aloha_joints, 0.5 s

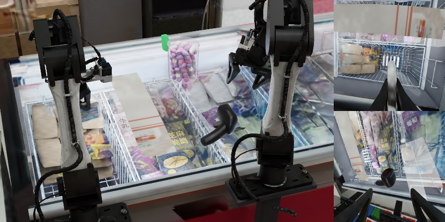R joints -20 91 67 -59 -21 -9, 303 -279 534, 22 30 -93, -14 -93 -33, 79. L joints -3 112 82 -53 21 81, 388 152 491, 10 -37 -92, -99 -10 -7, 15. Camera -874 312 1351, 78 -25 -58, -30 -95 0
[-0.045, 1.957, 1.431, -0.917, 0.375, 1.418, 0.16, -0.353, 1.594, 1.172, -1.034, -0.361, -0.155, 0.84]

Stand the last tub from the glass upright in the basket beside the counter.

[-0.025, 1.974, 1.257, -0.707, 0.341, 1.528, 0.13, -0.473, 1.758, 1.286, -1.167, -0.228, -0.420, 0.85]
